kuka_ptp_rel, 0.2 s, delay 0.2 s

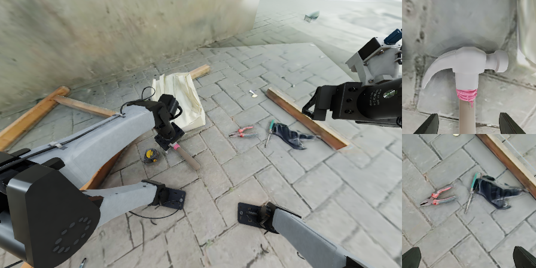R joints -12 78 102 -86 -5 -10, 277 -255 305, 48 -1 -88, -1 -100 1, 92. L joints -4 81 52 -59 -4 -61, 230 205 73, 4 7 -100, 84 -54 -1, 62. Camera 53 1 551, 44 16 -89, 17 -98 -9

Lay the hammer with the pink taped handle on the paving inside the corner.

L: PTP_REL {A1 0.05, A2 0.03, A3 -0.11, A4 0.08, A5 0.00, A6 0.09}
L: GRIP(63.3)
